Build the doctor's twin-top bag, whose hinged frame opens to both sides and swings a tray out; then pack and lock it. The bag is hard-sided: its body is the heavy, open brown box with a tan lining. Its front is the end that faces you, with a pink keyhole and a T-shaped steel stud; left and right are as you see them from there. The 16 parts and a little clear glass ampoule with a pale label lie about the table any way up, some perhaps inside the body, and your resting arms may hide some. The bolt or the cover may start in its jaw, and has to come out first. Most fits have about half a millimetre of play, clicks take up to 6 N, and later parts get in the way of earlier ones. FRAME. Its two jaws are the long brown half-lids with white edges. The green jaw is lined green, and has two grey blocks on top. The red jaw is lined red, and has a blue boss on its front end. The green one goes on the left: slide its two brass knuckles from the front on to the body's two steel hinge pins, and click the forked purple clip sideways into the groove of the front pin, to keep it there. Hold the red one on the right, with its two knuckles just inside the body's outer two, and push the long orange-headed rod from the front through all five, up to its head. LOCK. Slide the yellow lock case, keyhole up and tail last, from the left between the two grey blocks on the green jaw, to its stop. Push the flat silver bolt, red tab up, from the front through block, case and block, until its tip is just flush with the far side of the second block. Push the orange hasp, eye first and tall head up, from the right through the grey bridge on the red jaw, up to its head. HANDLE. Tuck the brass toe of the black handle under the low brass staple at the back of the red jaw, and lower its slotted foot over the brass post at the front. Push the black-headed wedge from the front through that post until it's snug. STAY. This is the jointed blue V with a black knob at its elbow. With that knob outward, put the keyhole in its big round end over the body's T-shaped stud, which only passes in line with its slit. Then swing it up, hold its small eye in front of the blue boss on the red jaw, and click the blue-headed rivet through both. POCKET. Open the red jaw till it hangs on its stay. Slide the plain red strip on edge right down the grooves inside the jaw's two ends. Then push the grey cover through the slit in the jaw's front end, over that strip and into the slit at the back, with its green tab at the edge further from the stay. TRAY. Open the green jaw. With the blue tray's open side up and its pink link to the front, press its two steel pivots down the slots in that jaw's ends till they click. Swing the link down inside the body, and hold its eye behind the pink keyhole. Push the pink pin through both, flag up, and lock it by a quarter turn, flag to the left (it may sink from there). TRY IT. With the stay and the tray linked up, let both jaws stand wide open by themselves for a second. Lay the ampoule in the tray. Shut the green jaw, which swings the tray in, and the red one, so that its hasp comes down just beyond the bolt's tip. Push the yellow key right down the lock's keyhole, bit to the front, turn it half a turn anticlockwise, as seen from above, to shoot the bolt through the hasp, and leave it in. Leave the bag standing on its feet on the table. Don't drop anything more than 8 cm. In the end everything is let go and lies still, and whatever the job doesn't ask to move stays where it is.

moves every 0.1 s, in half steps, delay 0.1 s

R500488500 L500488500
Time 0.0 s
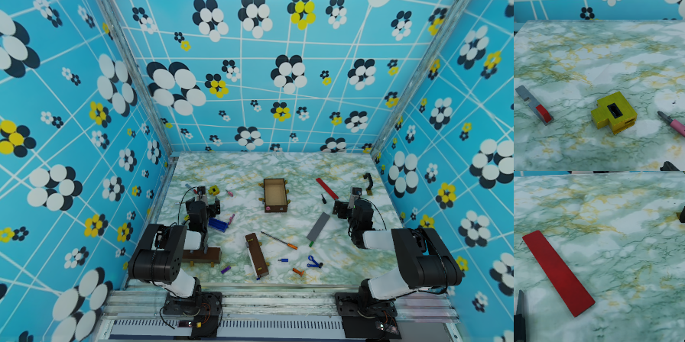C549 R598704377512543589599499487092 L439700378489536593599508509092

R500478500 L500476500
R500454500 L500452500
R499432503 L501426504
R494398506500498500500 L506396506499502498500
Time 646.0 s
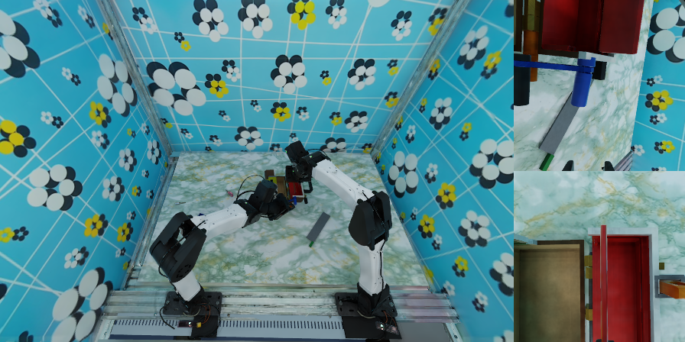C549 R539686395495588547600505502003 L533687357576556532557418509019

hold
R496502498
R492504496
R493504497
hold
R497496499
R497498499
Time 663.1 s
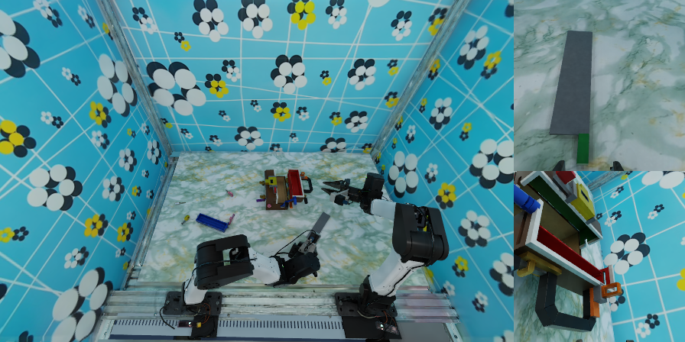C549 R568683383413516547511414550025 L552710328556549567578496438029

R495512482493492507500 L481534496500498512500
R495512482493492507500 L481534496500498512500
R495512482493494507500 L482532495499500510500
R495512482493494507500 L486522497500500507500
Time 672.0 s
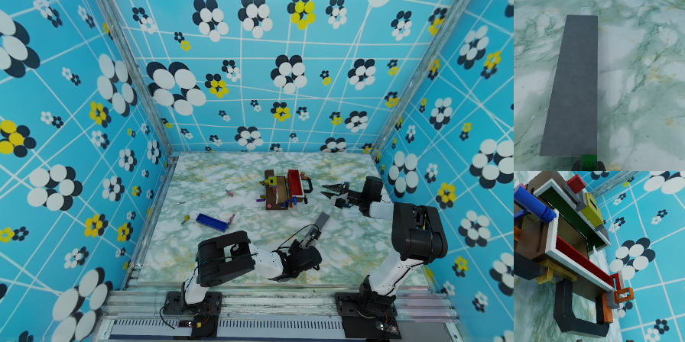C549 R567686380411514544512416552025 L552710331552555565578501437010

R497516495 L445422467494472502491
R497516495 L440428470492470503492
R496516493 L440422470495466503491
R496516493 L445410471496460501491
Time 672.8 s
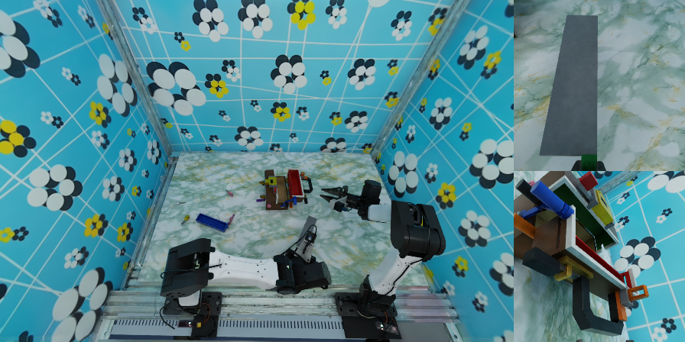C549 R567690378411514544512416552025 L540691316534565568590500456010

R496516493 L457438497512454507491
R497518492 L463456505516450513491
R496520491 L495460515525446512491
R495522489 L519460521532446508491
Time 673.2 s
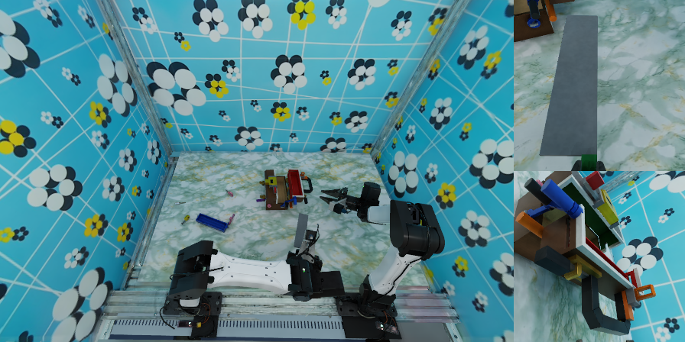C549 R567692377411514544512416552025 L538683313518566573597502475010

R495518492 L531476540535456506491
R496516491 L531490551535464506491
R497514492 L531496554532474505491
R497514492 L527508552528480503491
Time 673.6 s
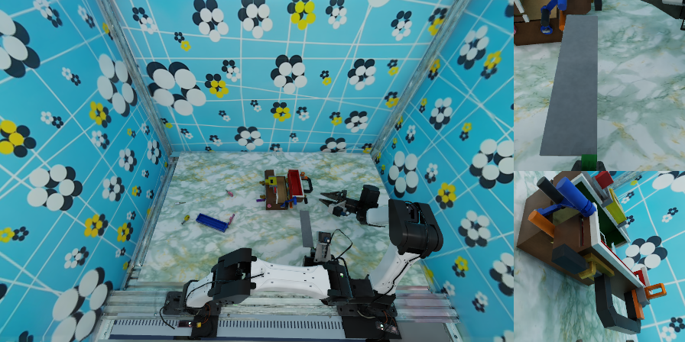C549 R567695376411514544512416552025 L547684315501560580600506494010

R496514493 L516518547525486502492
R496512493 L510524537523492502491
R496510493 L510514529519494500492
R497508495 L508510523518496498492
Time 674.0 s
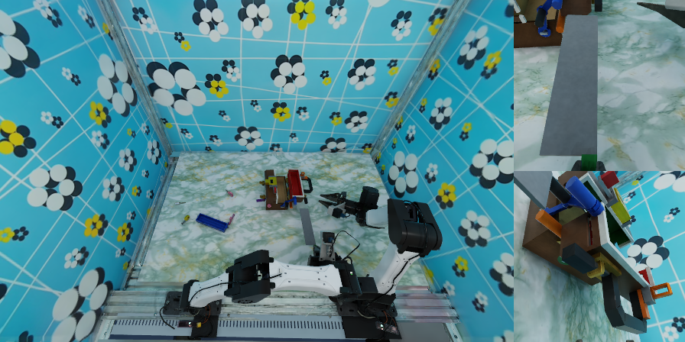C549 R567696375411514544512416552025 L551691319495556583600509500010

R497508495 L503510522518496498492
R497510495 L500510522516496499491
R497510495 L497510521516498499491
R497508495 L497506521515498497492
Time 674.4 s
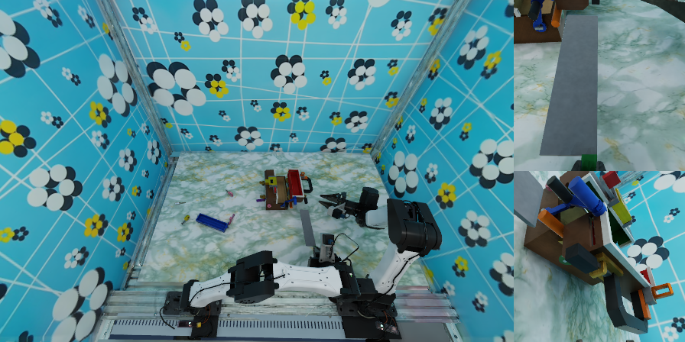C549 R567697375411514544512415552025 L551695319495555583600508501010

R497506495 L493498522513498498492
R497506495 L491484523515498497491
R497508495 L487476523515498497492
R497508495 L487470523515498497491
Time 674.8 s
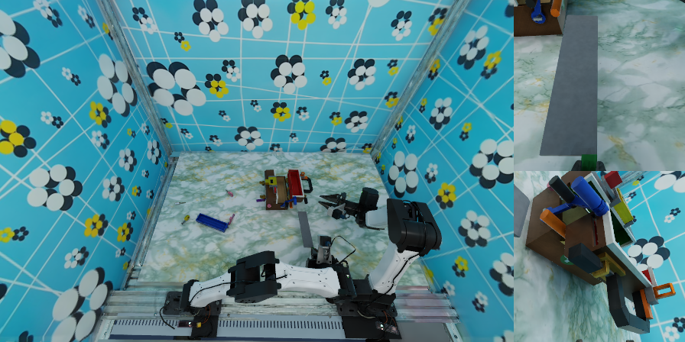C549 R567697375411514544512415552025 L550700320494555584600510501010

R498506497 L491458523516498495491
R498506497 L497448521514498493491
R498506497 L499446520514498493491
R498506497 L500446519514500493492
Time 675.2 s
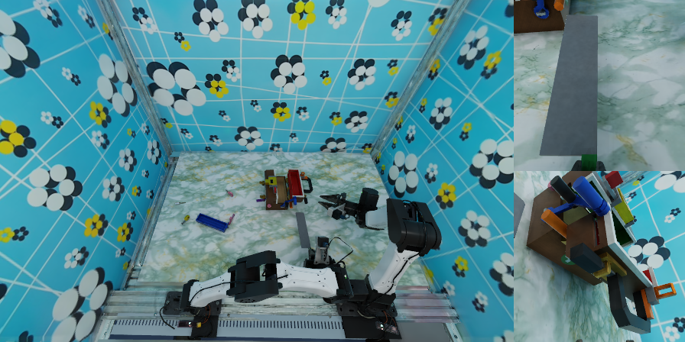C549 R566697375411514544512415552025 L548702320492555584599511502010

R498506497 L500448519514498493491
R495506496 L499448520514498493492
R496504498 L499448520514498493492
R498504497 L499448520514498493491
R499502498 L499448520514498493491
R499504498 L499448520514498493491
R499502498 L499448520514498493492
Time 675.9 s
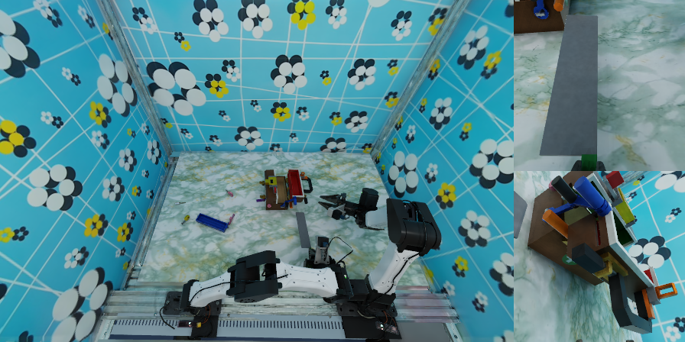C549 R566698374411514544512415552025 L548702320493554584599511502010

R498504497 L499452517513500494491
R496504498 L499466510509500496491
R496504498 L501482504507500500492
R499502498 L499496503
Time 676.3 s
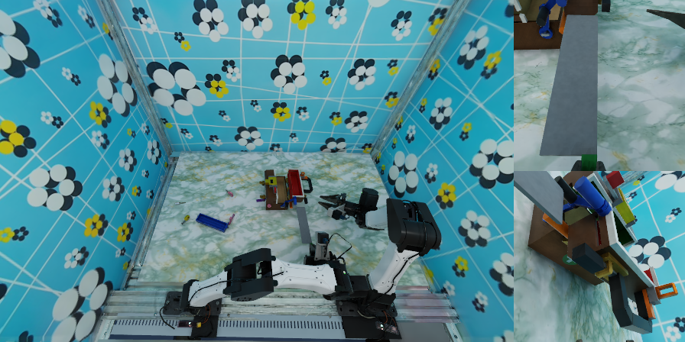C549 R566698374411514544512415552025 L548696323494550586600506503010

hold
R499504498
R497504499
R497504499
R499502498
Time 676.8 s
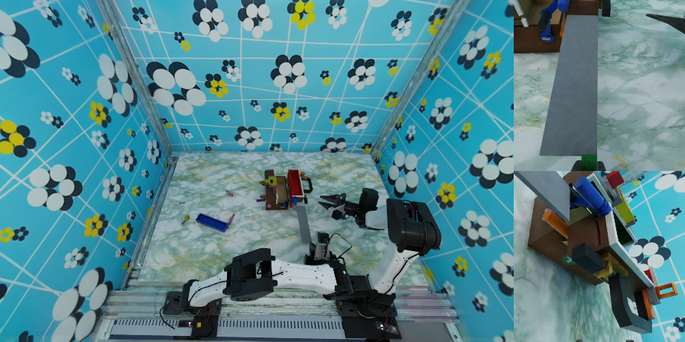C549 R566698374411514544512415552025 L548695323494550587600507503010

hold
L502504499
L502506499
R497502499 L501508497
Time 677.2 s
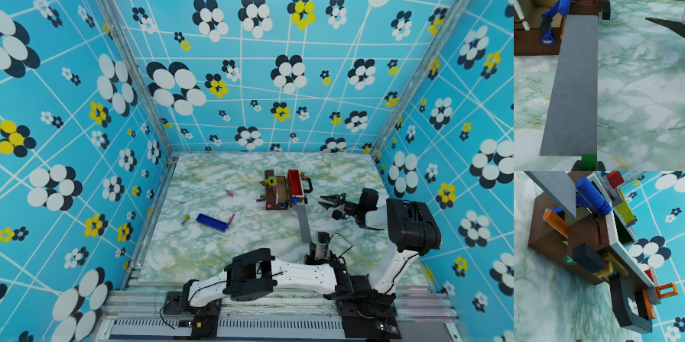C549 R566698374411514544512415552025 L548694323494549587600507503010

L501510497
L501510497
L500512500
L499512503498500504492
L498512511
L498512518
L498512523
L497512528
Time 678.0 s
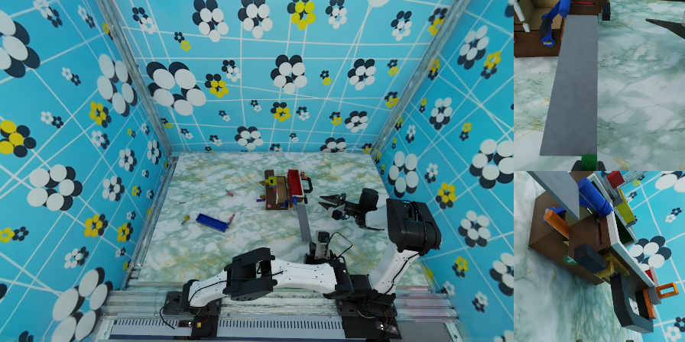C549 R566698374411514544513416552025 L548694323494549587600508502009

L494510535
L493508529
L496502519
L499496513
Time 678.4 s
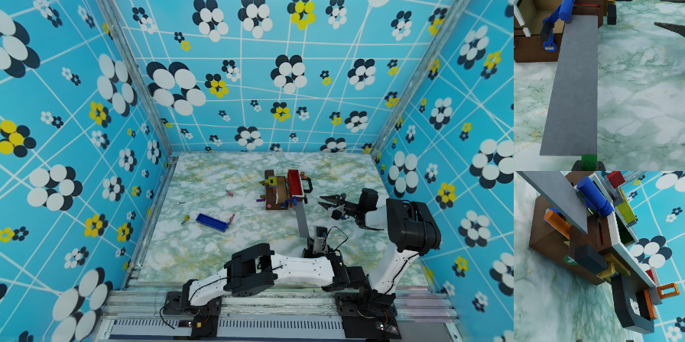C549 R566698374411514544512416552025 L547696329491549587599510504010

L500490514
L498486516
L499484513
L500486507
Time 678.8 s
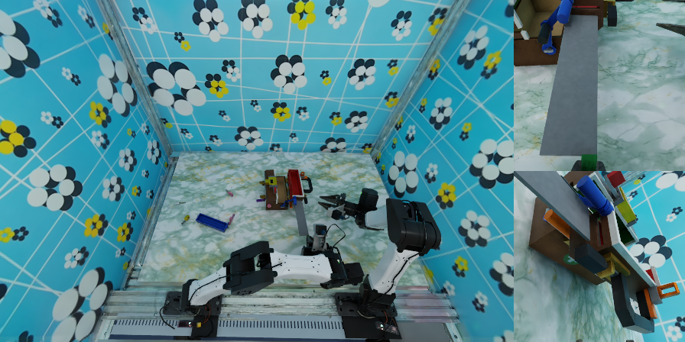C549 R566698374411514544512416552025 L547696331491549587599511503010

L501488502
L500492500
L500492500
L500492500
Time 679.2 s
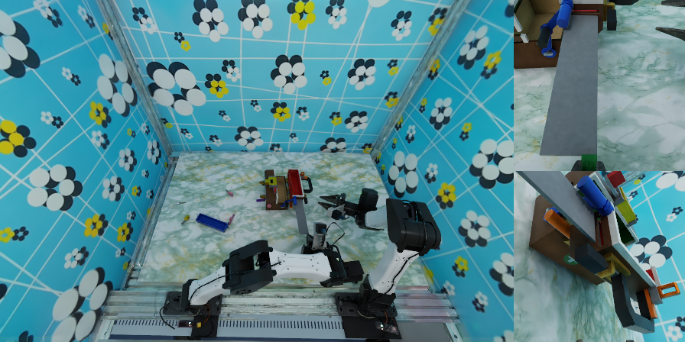C549 R566698374411514544512416552025 L547696331492549587599511503010

L498492501
L498492501
L498492501
L500490500
L500490500
L500490500
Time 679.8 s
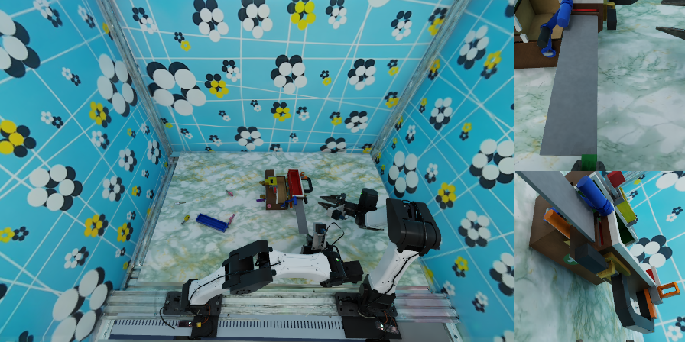C549 R566698374411514544512416552025 L547696331492549587599511503010

L500494500
L500496500
L500496500
L500496500
L500496500
L500496500
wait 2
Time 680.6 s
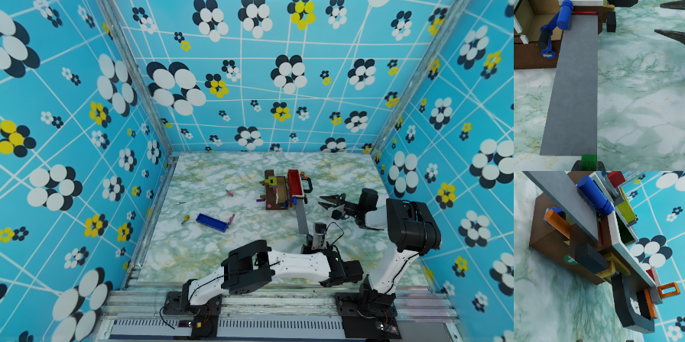C549 R566698374411514544512416552025 L547695331493549587599510503010

hold
hold
hold
hold
